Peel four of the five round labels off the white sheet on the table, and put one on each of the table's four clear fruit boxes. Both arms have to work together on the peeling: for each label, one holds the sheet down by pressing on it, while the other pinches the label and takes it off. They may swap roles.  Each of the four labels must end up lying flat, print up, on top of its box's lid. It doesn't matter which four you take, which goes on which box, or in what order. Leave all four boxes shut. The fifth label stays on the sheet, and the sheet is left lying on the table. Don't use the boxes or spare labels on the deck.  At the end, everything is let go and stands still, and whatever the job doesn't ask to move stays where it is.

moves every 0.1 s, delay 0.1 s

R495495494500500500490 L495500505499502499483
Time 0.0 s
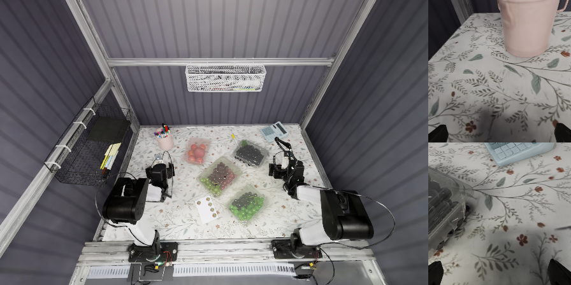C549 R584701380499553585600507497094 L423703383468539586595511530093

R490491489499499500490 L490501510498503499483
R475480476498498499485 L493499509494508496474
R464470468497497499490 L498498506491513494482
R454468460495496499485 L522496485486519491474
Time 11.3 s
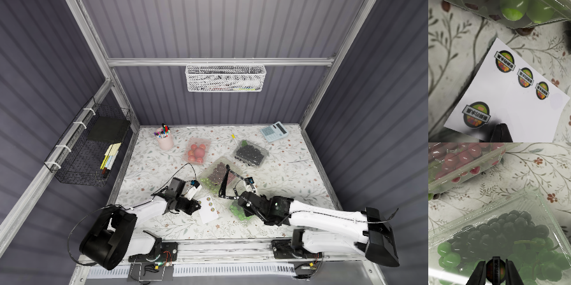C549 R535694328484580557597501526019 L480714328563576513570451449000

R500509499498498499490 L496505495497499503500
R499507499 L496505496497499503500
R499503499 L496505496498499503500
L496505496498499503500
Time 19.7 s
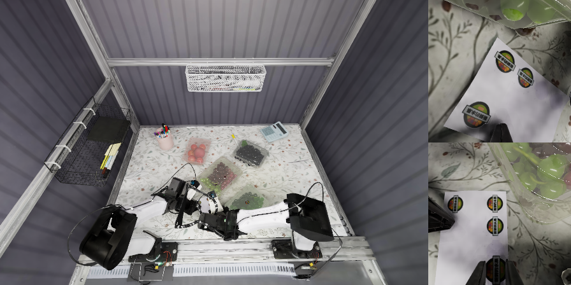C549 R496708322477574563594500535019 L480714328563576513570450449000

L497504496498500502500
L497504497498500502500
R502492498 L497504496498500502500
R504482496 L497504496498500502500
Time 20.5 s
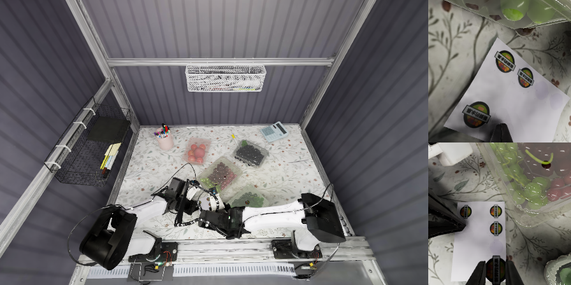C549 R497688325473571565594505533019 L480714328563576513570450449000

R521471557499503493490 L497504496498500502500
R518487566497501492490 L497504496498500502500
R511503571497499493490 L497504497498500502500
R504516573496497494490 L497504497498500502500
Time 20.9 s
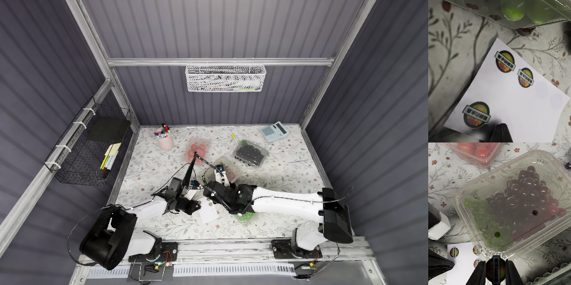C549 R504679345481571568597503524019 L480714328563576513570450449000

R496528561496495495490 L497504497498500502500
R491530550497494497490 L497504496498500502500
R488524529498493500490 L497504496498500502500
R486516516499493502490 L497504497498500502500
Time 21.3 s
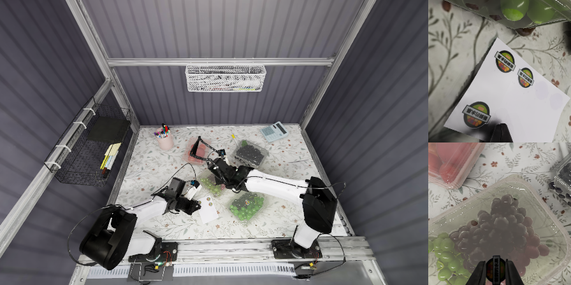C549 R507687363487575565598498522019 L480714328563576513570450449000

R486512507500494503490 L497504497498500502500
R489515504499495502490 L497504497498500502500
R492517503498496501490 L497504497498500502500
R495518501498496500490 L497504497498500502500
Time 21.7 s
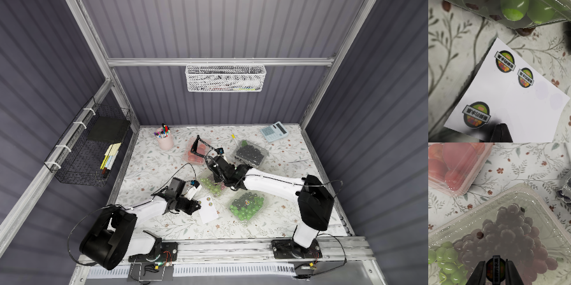C549 R504687364483573567597500524019 L480714328563576513570450449000

R496518500497497499490 L497504497498500502500
R497518500497497499490 L497504496498500502500
R497517500497497499490 L497504496498500502500
R497517500497497499490 L497504496498500502500
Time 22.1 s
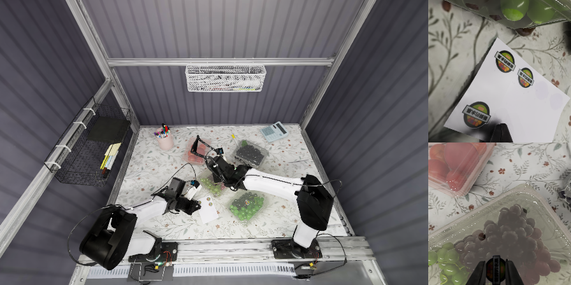C549 R504688364482573566597501525019 L480714328563576513570450449000

R497515499497497498490 L497504497498500502500
R499510499498498499490 L497504497498500502500
R500503501 L497504497498500502500
L497504497498500502500
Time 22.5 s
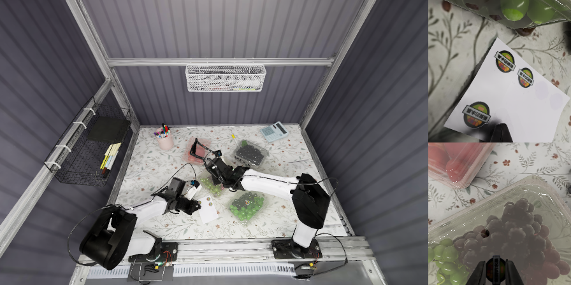C549 R503691364482575564596500527019 L480714328563576513570450449000

R501498501 L497504497498500502500
L497504497498500502500
R501499501 L497504496498500502500
R501499501 L497504497498500502500
L497504497498500502500
L497504497498500502500
L497504497498500502500
L497504496498500502500
L497504496498500502500
R501499500500500500517 L497504497498500502500
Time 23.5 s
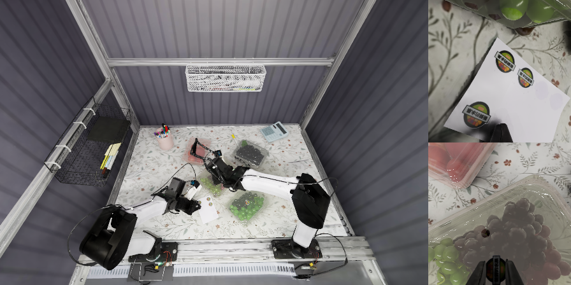C549 R503691364481575564596500528019 L480714328563576513570450449000

R501499500500500500517 L497504497498500502500
R501499500500500500512 L497504496498500502500
L497504496498500502500
R499499499 L497504497
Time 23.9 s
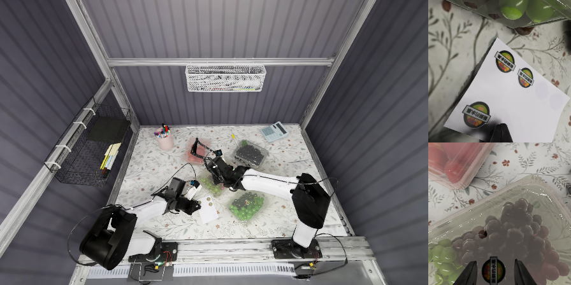C549 R503692364482575564596500527034 L480714328563576513570450449000

R499499499 L497504497498500502500
R499493499 L497504496498500502500
R498487500 L497504497498500502500
R496481496 L497504497498500502500
R494476492502499500500 L497504496498500502500
R490474470503498502500 L497504497498500502500
R487473449504498502500 L497504496498500502500
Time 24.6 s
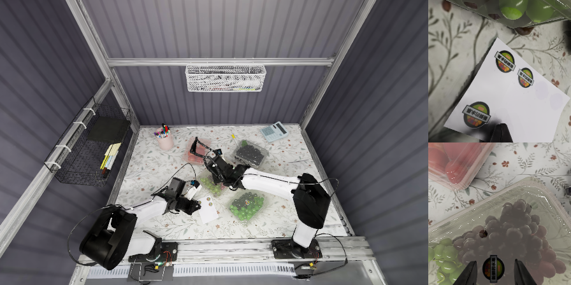C549 R502687360481574564596500529034 L480714328563576513570450449000

R485477429505497502500 L497504496498500502500
R490486423504499501500 L497504497498500502500
R497500425504502500500 L497504497
R501507428504504500500 L497504497498500502500
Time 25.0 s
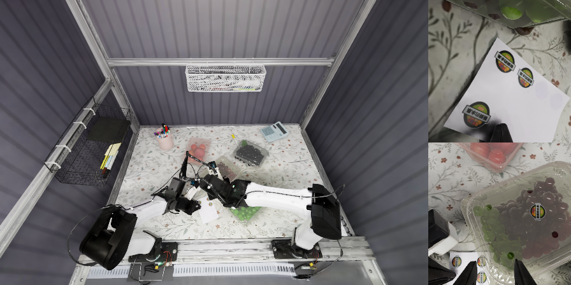C549 R494683334473571565593501538034 L480714328563576513570450449000

R503516443504505501500 L497504497498500502500
R503520457504506501500 L497504496498500502500
R502531485505506502500 L497504496
R498542503505506502500 L497504497498500502500
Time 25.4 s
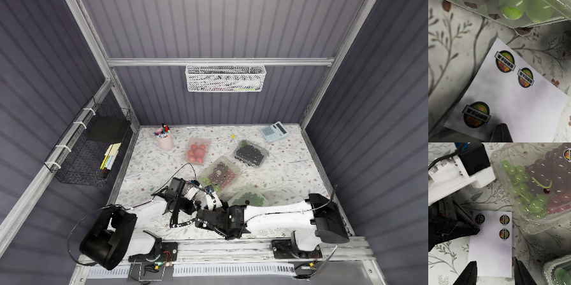C549 R494691319472570566592500539034 L480714328563576513570450449000

R495554523504505501500 L497504497498500502500
R490555535504503502500 L497504497498500502500
R488539538504502504500 L497504496498500502500
R486527530503499505500 L497504496498500502500
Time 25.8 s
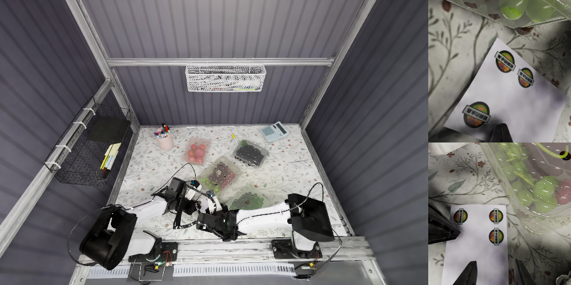C549 R495709329478569569594497533034 L480714328563576513570450449000

R484511515502497505500 L497504496498500502500
R487504506501497503500 L497504497498500502500
R492503501 L497504497
R496504500 L497504496498500502500
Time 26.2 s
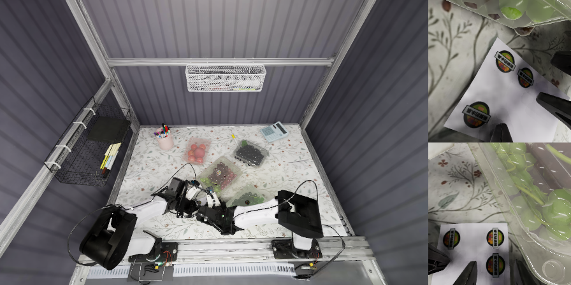C549 R492709332473567570594501535034 L480714328563576513570450449000

R498505500 L497504497498500502500
R498505500 L497504497
R499504500 L497504497
R499502500 L497504497498500502500
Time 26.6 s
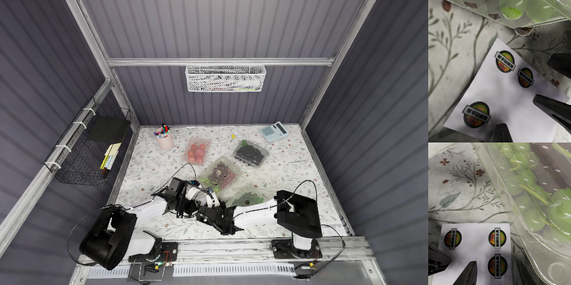C549 R492711331474567569593500536034 L480714328563576513570450449000

L497504497498500502500
R498499501 L497504497498500502500
R498499501 L497504497
R498499500 L497504497498500502500
L497504497498500502500
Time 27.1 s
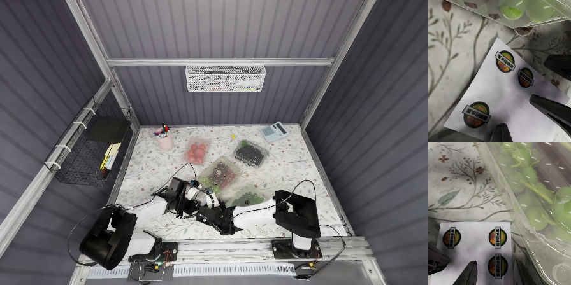C549 R492711332473567569593500536034 L480714328563576513570450449000

L497504497498500502500
L497504497498500502500
L497504497498500502500
R502503501 L497504497498500502500
R502506503 L497504496498500502500
R502510502 L497504497498500502500
R502512502 L497504497498500502500
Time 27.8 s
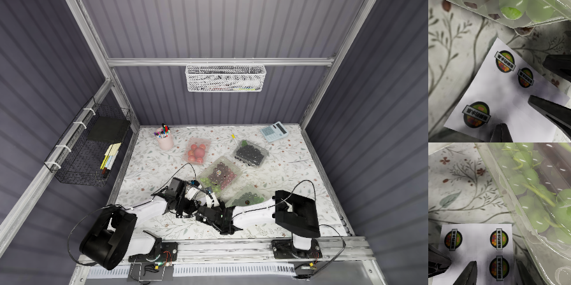C549 R491711332473567569593500536034 L480714328563576513570450449000

R503513500 L497504497498500502500
R505513499 L497504497498500502500
R506510499 L497504497
R506508499 L497504497498500502500
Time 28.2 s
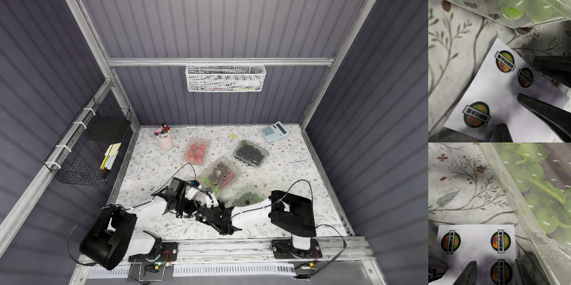C549 R491714332473567569593501536034 L480714328563576513570450449000

R506506499 L497504496498500502500
R506506499 L497504496498500502500
R507506499 L497504497498500502500
R507506499 L497504497498500502500
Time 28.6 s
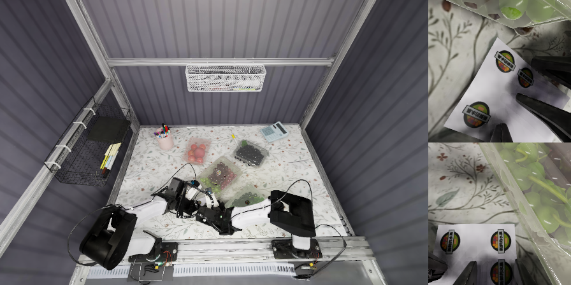C549 R491714332473567569593501536034 L480714328563576513570450449000

R505505499 L497504496498500502500
R502502500 L497504496498500502500
R502501500 L497504496498500502500
R502501500 L497504497498500503500
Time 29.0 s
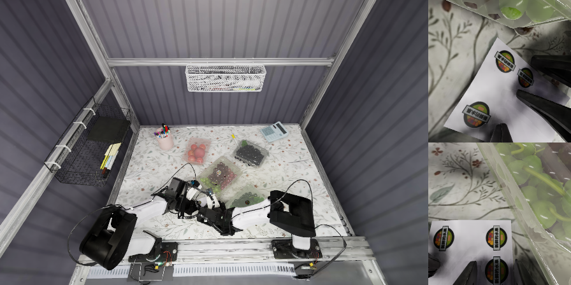C549 R492715332473567569593500536034 L480714328563576513570450449000

L497504497498500502500
R502501500 L497504497
L496504497498500502500
L497504497498500502500
R502501500 L497504496498500502500
L497504497498500502500
R502501500 L497504496498500502500
L497504497498500502500
R502501500500500499476 L497504497498500502500
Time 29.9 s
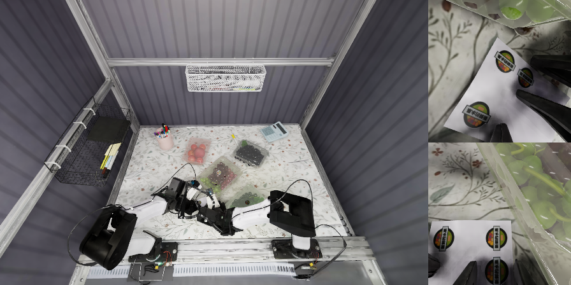C549 R492715332473567569593501536029 L480714328563576513570450449000

R501501500500500500476 L497504497498500502500
R502501499500500499488 L497504496498500502500
R502501499500500499493 L497504497498500503500
R502501499500500499493 L497504496498500503500
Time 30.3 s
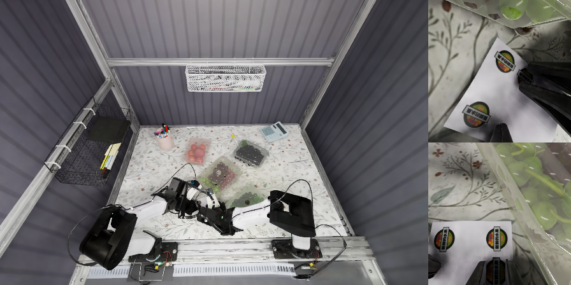C549 R492715332473567569593501536019 L480714328563576513570450449000

R502501499500500499492 L497504497498500502500
R502499499 L496504497498499502500
R502496499 L496504497498499502500
R503490498 L497504497498500502500
R503484496 L497504496498500503500
R504479491 L497504497
R502475486 L497504497498500502500
R498476489501501505490 L496504497498499502500
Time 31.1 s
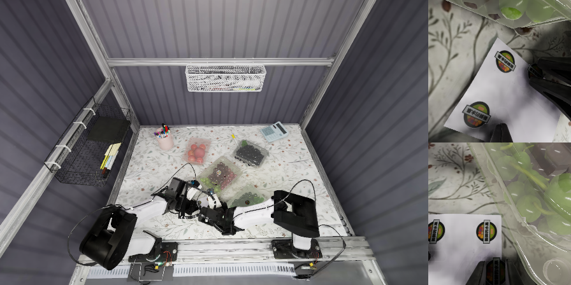C549 R496713330477570568593495536019 L480714328563576513570450449000

R493480492502501506490 L496504497498500503500
R492485497502502506490 L497504497498500503500
R491486499503502506490 L497504497498500502500
R490485499503502507490 L496504497498500502500
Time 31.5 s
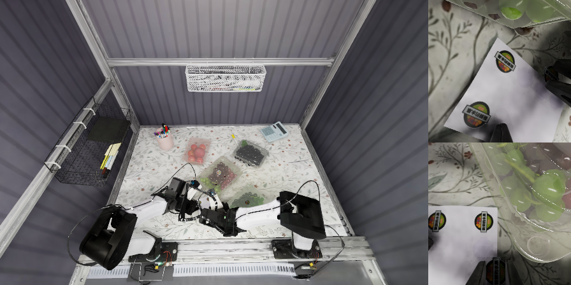C549 R497712329477570567593495537019 L480714328563576513570450449000

R489485499503502508490 L496504497498500503500
R489485500503501507490 L497504496498500503500
R490486501502501507490 L497504497498500502500
R491489502502501505490 L496504497498500503500
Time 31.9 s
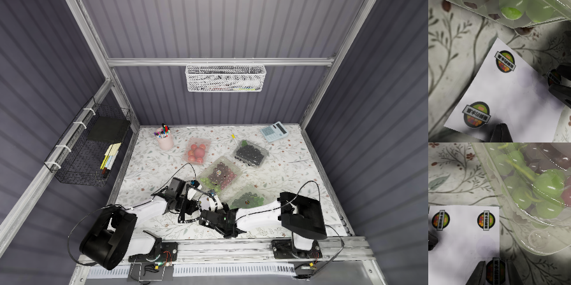C549 R496710328476569569593497536019 L480714328563576513570450449000

R493492502501501504490 L496504497498500503500
R495495501 L497504496498500503500
R497499500 L496504497498500502500
L496504497498500502500
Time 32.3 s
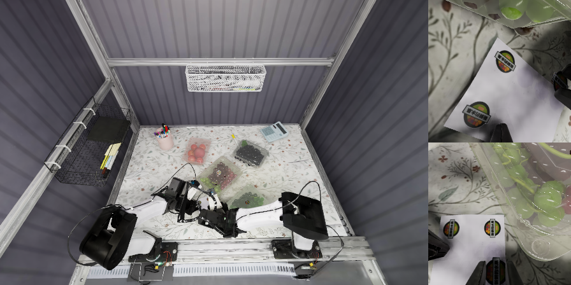C549 R494708329474567570594500535019 L480714328563576513570450449000

L496504497498500503500
L497504497498500503500
L497504497498500502500
L496504497498500502500
R501496493 L496504497498500503500
R501491487 L497504497498500503500
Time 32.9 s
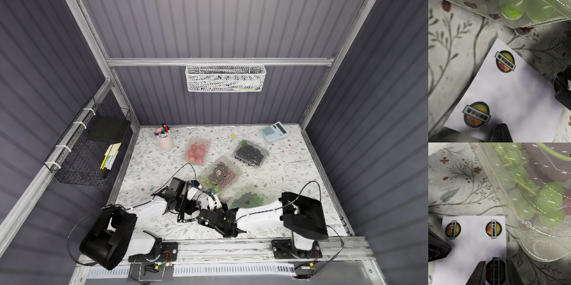C549 R494708328474567570594500535019 L480714328563576513570450449000

R507479481 L497504497498500502500
R513469479 L496504497498500502500
R526461493 L496504497498500503500
R535461506500504497490 L497504496498500503500
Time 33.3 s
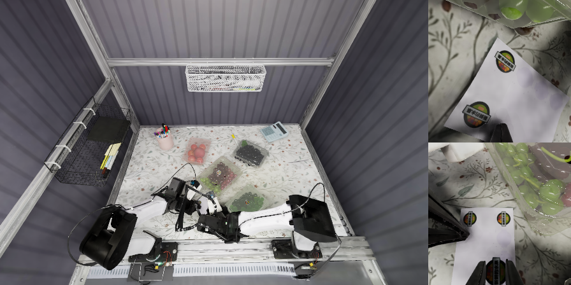C549 R495696322469566569593504537019 L480714328563576513570450449000

R547467528500504495490 L497504497498500502500
R554474544500504493490 L496504497498500502500
R558485557500502492490 L496504497498500503500
R555494557498499490490 L497504496498500503500
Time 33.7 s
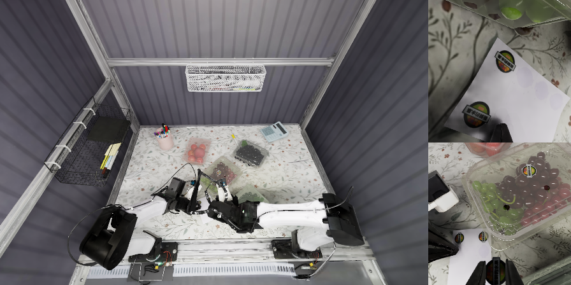C549 R507683335474563573596507528019 L480714328563576513570450449000

R548502555497495491490 L497504497498500502500
R540504555497493493490 L496504497498500502500
R535506556497491494490 L496504497498499503500
R531506557498490496490 L497504496498500503500
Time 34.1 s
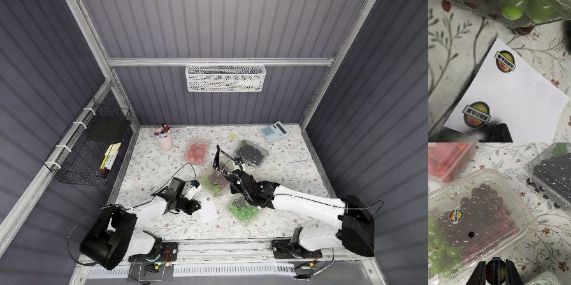C549 R528681358483566573598501522019 L480714328563576513570450449000

R527508559498490497490 L497504497498500502500
R524509562499490498490 L496504497498499503500
R521509565500490500490 L496504497498499503500
R521509567501490501490 L496504497498500502500
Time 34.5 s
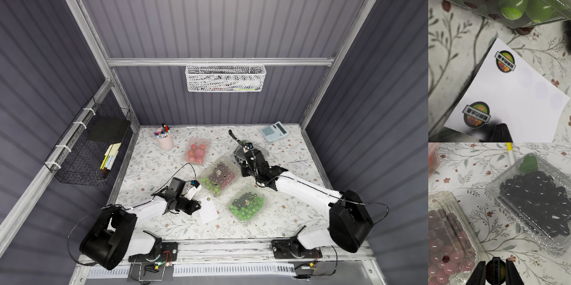C549 R541685379485568572598500521019 L480714328563576513570450449000

R520513567501491501490 L496504497498499503500
R520517567501492501490 L496504497498500503500
R514520553501492501490 L497504497498500503500
R509522540501492501490 L496504497498499502500
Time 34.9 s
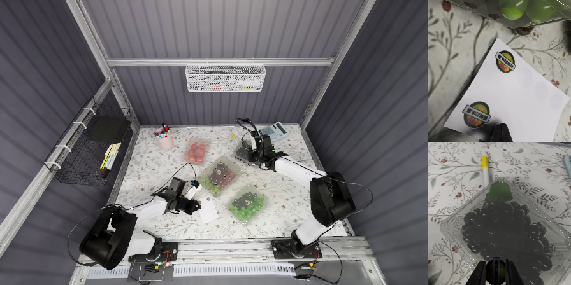C549 R550690399485569571598499521019 L480714328563576513570450449000

R501518522501492502490 L496504497498500502500
R496514513502493502490 L496504497498500503500
R495511507502494502490 L497504497498500503500
R496512505501495502490 L497504497498500502500
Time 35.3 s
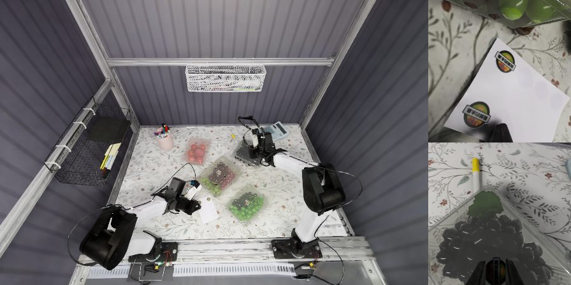C549 R550693402483568572597500524019 L480714328563576513570450449000

R498514502500496501490 L496504497
R499516500499496501490 L496504497498500502500
R499516499498497500490 L497504496498500503500
R500516498497497500490 L497504496498500503500
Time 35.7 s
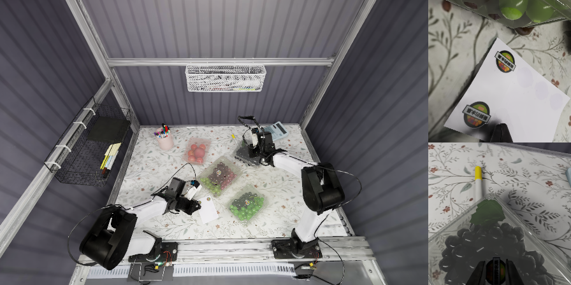C549 R550692404482566573597500524019 L480714328563576513570450449000

R500517498497497500490 L497504496498500503500
R500517497497497500490 L496504497498499503500
R501515497497497500490 L495504498498499503500
R501510498498498500490 L495504498498499503500
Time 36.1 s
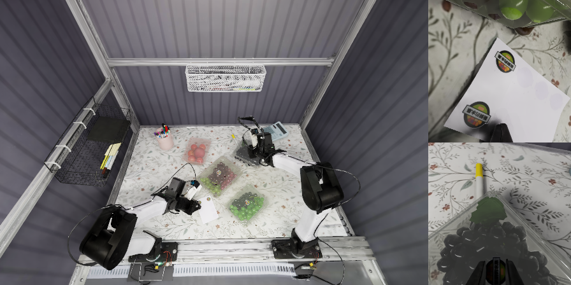C549 R550696403481568571597500526019 L480714328563576513570450449000

R500502500 L496504497
L496504497498500502500
L496504497498500502500
L496504497498500503500
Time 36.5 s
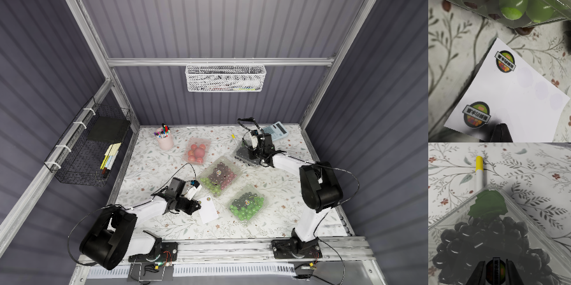C549 R550696403480567571596501527019 L480714328563576513570450449000

L497504497498500503500
L497504496498500503500
R501501500500500500517 L508484507505502495500
R501501500500500500517 L518465517512504487500
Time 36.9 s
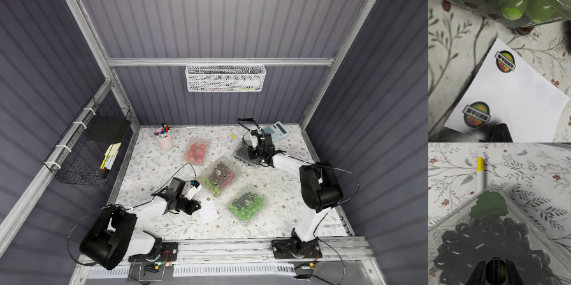C549 R550696403480567571596501527022 L480714328563576513570450449000

R500494500500500500507 L518459518511503487514
R500488501500500500495 L518455518511504488512
R499478499500497499491 L516446519515510490520
R498468498500495498494 L514439520520517493511
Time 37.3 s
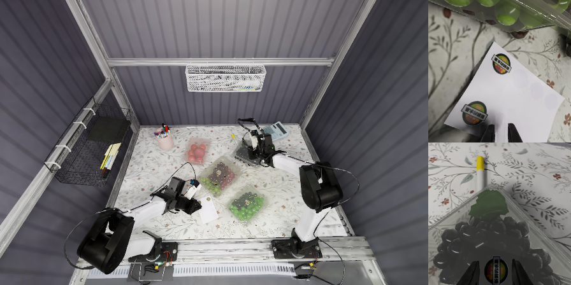C549 R550696403479569570596500528026 L480709329564576515569452446019

R493458482501489495492 L508442519526525496518
R489449465502484493494 L503450517530532498512
R482451445502479490491 L501465512532536500507
R478461430500476489494 L501474510533539501500
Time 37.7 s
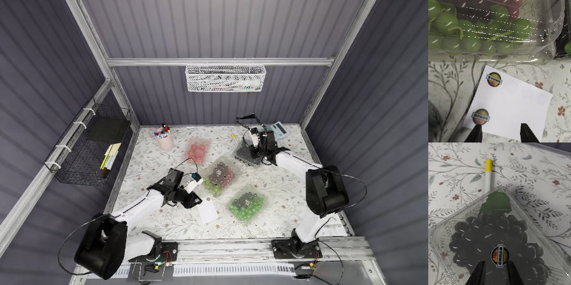C549 R548682394474567569591493540015 L477701333562577514555469423034

R472481419497474487493 L505488508532538501500
R472494416495474485495 L507496508532536500500
R473499417495474484495 L510500508528529497500
R474500419496474484500 L510503508523522495500
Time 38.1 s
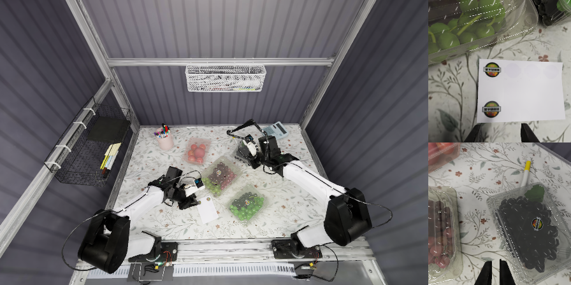C549 R538678373465572560577486562006 L475706331560579509533486407035

R475502421497475484494 L512495512519514493500
R476505423498475483500 L514486517516509492500
R475510426498475482500 L515479520515506491500
R474513429498476482500 L515478519513505490500
